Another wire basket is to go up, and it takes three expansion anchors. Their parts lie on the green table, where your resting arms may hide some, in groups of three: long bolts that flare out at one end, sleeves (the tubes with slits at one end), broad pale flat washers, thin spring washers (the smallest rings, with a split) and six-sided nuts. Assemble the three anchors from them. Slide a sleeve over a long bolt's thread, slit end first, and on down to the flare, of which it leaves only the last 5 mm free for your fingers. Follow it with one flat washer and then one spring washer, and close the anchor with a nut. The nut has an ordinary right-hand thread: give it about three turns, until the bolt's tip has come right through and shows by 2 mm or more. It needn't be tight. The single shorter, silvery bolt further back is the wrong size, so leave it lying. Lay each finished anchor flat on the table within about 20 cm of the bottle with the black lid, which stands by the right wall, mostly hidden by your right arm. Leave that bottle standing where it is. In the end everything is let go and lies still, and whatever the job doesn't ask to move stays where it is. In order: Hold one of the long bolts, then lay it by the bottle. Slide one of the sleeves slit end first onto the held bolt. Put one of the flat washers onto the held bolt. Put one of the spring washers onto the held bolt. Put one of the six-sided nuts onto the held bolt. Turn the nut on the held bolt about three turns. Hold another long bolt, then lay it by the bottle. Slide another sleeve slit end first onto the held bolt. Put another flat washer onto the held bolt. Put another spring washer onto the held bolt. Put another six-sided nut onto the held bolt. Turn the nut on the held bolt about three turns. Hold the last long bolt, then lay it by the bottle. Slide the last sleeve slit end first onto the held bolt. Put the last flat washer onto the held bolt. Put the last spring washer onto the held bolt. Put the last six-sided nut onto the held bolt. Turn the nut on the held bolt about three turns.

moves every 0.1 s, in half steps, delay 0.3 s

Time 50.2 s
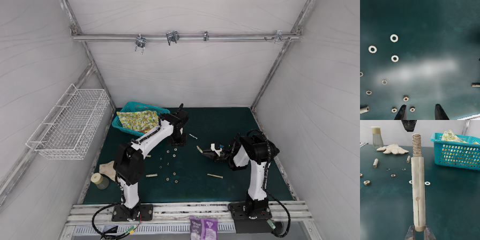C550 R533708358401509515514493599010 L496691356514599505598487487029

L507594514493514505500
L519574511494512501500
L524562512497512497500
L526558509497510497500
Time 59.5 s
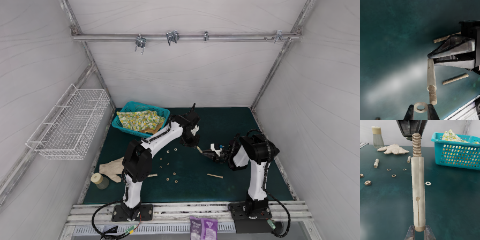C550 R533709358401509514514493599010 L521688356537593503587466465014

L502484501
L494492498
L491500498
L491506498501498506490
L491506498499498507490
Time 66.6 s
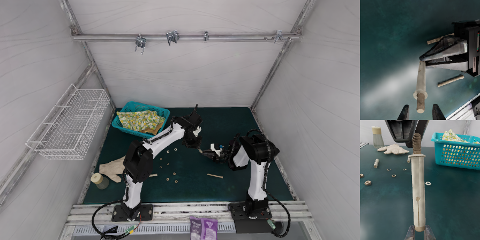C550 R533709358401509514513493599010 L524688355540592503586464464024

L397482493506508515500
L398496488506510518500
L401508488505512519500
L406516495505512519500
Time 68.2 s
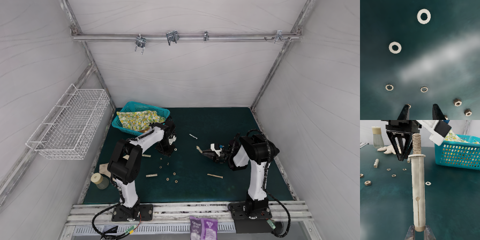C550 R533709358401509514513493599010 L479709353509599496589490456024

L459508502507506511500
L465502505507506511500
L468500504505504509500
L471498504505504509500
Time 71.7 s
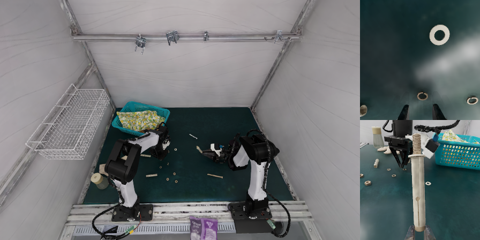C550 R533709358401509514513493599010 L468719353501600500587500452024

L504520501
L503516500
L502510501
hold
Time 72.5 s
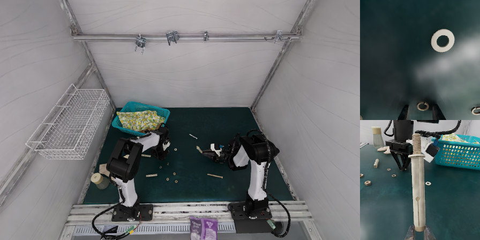C550 R533709358401509514513493599010 L468722353500600499587499452024

L500504500500500500490
L500504500500500500490
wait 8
L516466500501500496490
L533428501501500493490
L557396503503500484490
L582374508506502477490
L592368498506500471490
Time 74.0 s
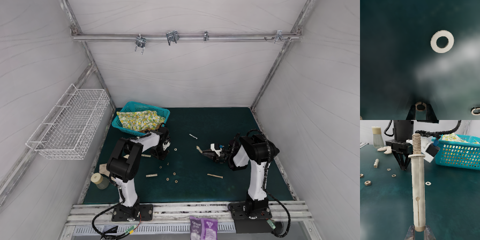C550 R533709358401509514513493599010 L469721353500600498588499452011

L593370491501500470490
L593374488501500470490
L593374488500498469490
L601384488500498469490
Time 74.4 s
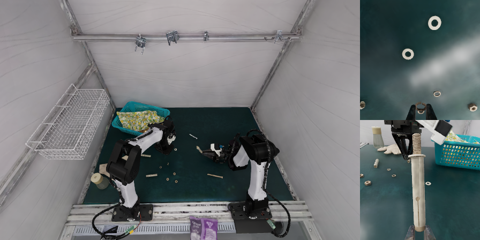C550 R533709358401509514513493599010 L482705356511599502586492450011

L610394487501500467490
L610426487499500470490
L604456490496500473490
L593476494495498478490
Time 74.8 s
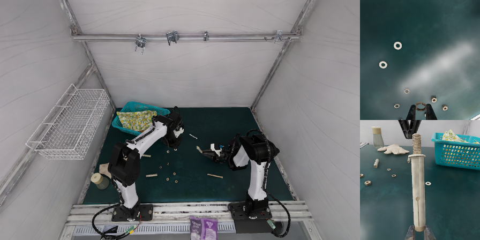C550 R533709358401509514513493599010 L497688357525597506584482448011

L567480498497498482490
L563476505502498481490
L560472509505498481490
L562474510505500481490
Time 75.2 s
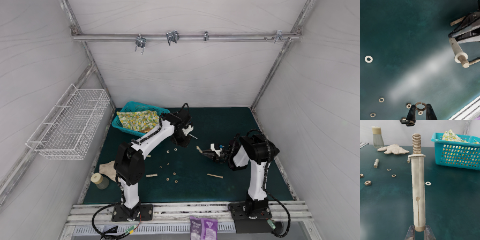C550 R533709358401509514513493599010 L510686355532595502582473449011

L559476507506500484490
L553476508506500484490
L546476507506500484490
L539478506506502487490
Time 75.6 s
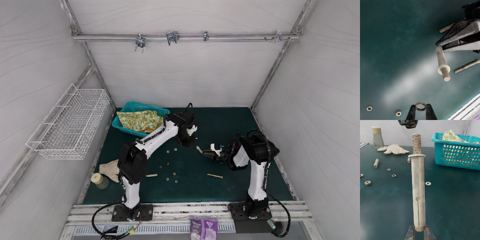C550 R533709358401509514513493599010 L516686355535593503581471449011

L536482507506502487490
L535488505505502488490
L533490504505502488490
L529490503503502490490
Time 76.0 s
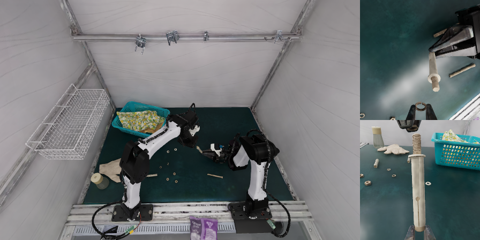C550 R533709358401509514513493599010 L518686355537593503581470449011

L524488502502502491490
L521488499502502491490
L520486498502502491490
L520484498502502491490
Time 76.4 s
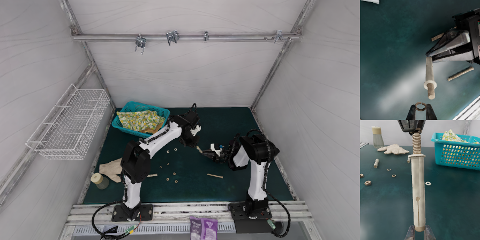C550 R533709358401509514513493599010 L520687356538592504580469449011

L520486498502502491490
L517486498502502494490
L512488502502502494490
L506488502
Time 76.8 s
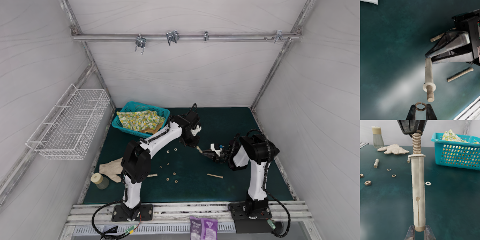C550 R533708358401509514513493599010 L521687356539592504580468449011

L503490505
L502490504
L500490503
L500494503
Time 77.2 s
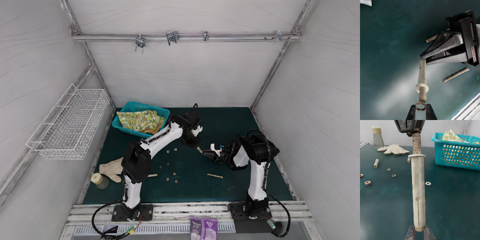C550 R533708358401509514513493599010 L523687355541591504579467448011

L499496502
L499496502
L499496502
L499496502
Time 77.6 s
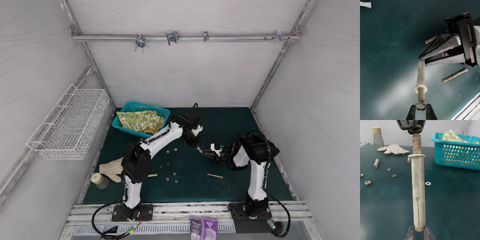C550 R533708358401509514513493599010 L523686356542591504579467448011

L499496502
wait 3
L498500499
L501504498
L501506498
L501508498
L500508497
L500508497
L498508496
L498508496
L498508496
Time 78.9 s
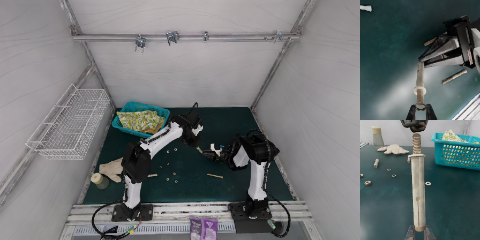C550 R533708358401509514513493599010 L523686356542591505578466448011

L498508496
L498508496
L498506496
L500504497
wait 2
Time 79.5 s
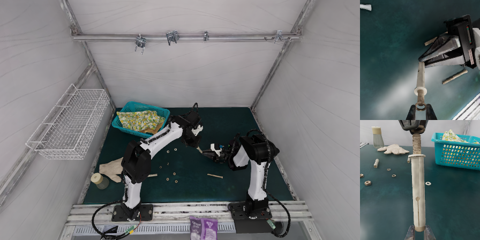C550 R533708358401509514513493599010 L523686356542591505579466448011

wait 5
L500506500
L503508500
L504510501
L506510502
L503510503
L502508501
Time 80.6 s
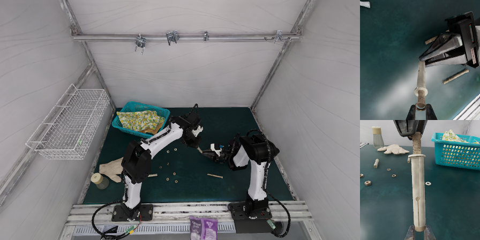C550 R533708358401509514513493599010 L523687355542591504579467448011

L502506501
L502504501
L502504501
L502504501
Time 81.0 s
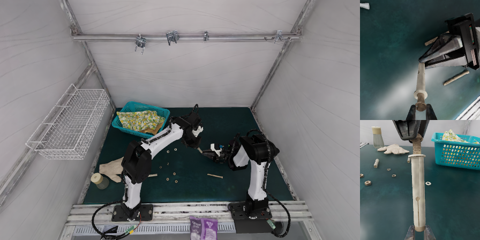C550 R533709358401509514513493599010 L524688356542591505579467448011

L502504501
L502504501
L500504500
hold
hold
L500504500
L500504500
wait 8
L500500500500500500514
L500500500500500500514
L500500500500500500512
hold
hold
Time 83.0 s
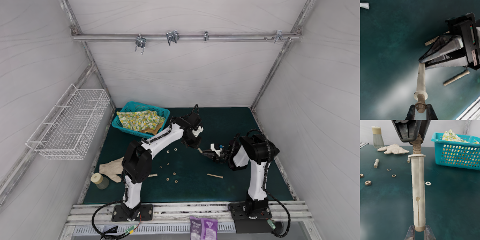C550 R533709358401509514513493599010 L524688356542591505579467448022

hold
L496488499
L488476498
L484462497
L480450499
L460454482502498504500
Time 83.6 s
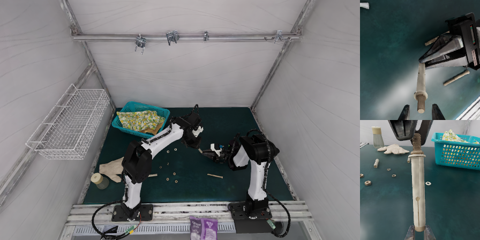C550 R533709358401509514513493599010 L523688355541591504579467448023

L440466463501496511500
L423474449500496516500
L420494446499494520500
L424514450501494521500
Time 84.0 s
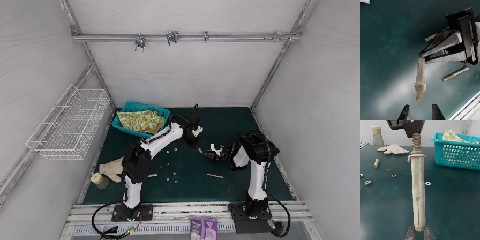C550 R533709358401509514513493599010 L519687352537593502580469449023

L429532454499494523500
L435542459499494523500
L444544464503494521500
L451542468506494518500
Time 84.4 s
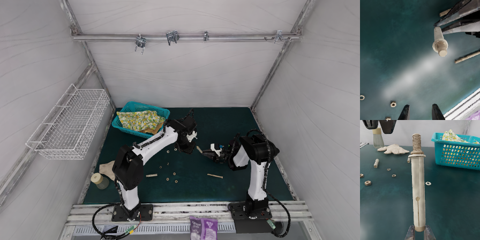C550 R533709358401509514513493599010 L509690344527596500584476451023

L453544469506494518500
L454544475507492516500
L457542477506492515500
L467524486507494511500
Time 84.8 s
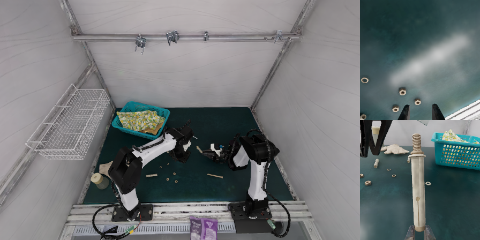C550 R533709358401509514513493599010 L500702336514599497588486454023

L475516490508494509500
L478512492506496508500
L476514488506496508500
L475510490504496508500
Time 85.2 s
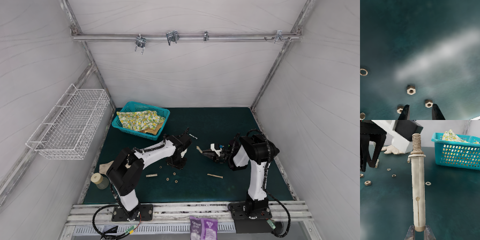C550 R533709358401509514513493599010 L496709334508600498589492456023

L479508491505496507500
L482502493505496507500
L482502493505498507500
L482502493503498505500
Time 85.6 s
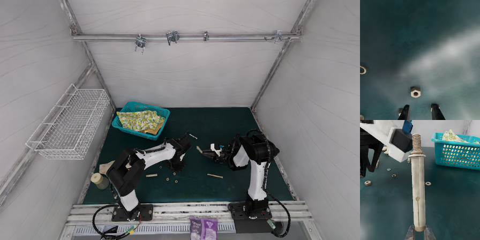C550 R533709358401509514513493599010 L494713332504600498590495457023

L481504492503498505500
L481502492503498505500
L484498494503498505500
L487492497
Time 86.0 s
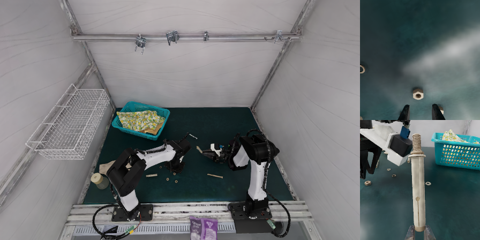C550 R533709358401509514513493599010 L492715331502600498590497457023

L490490497
L490490497
L490490497
L490490497
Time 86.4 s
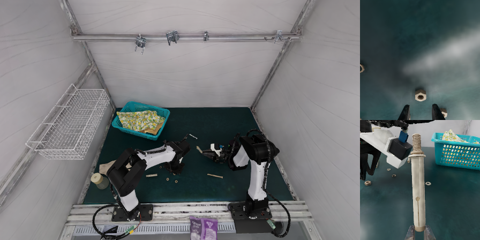C550 R533708358401509514513493599010 L492716330501600498590498457023

L490490497
L491492495
L491496495
L494500495
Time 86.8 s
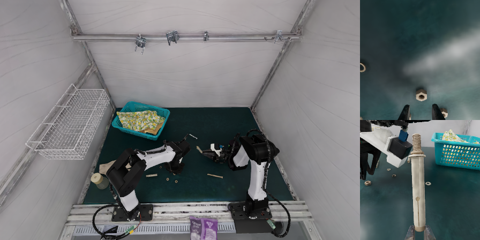C550 R533708358401509514513493599010 L491716330501600500591499458023

L497502497
hold
hold
hold
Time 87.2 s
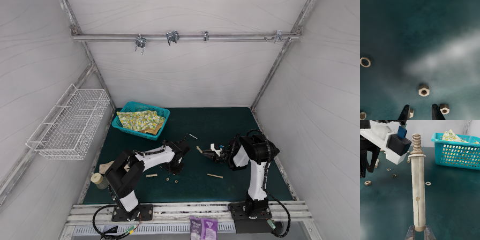C550 R533708358401509514513493599010 L490715330500600500591500458023

L501512498500498500500
L503522497
L504526498498496499500
L509526502
L512526505501496498500
L509526502
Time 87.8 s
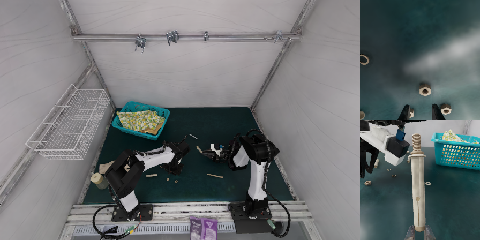C550 R533708358401509514513493599010 L490717329499600499591500459023

L507528501
L506530505
L506528505
L506522505
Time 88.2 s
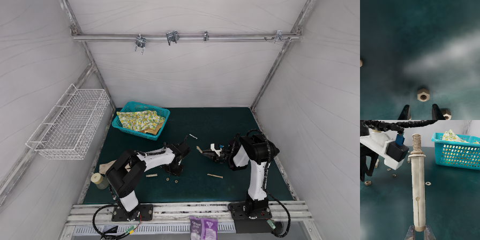C550 R533708358401509514513493599010 L490719328500600500591500460023

L505516504
L505512504
L505512504
L503512503
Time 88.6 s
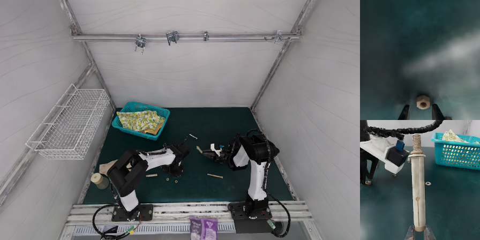C550 R533708358401509514513493599010 L490720329500600500592500460023

L503510503
L502506501
hold
L502502501500498500476
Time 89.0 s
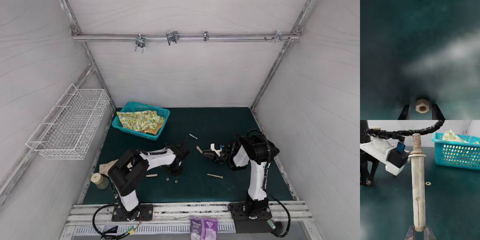C550 R533708358401509514513493599010 L491722329500600499592500460023

L502502501498498499476
L500502500500498500489
L500502500500500500489
L500502500500500500489
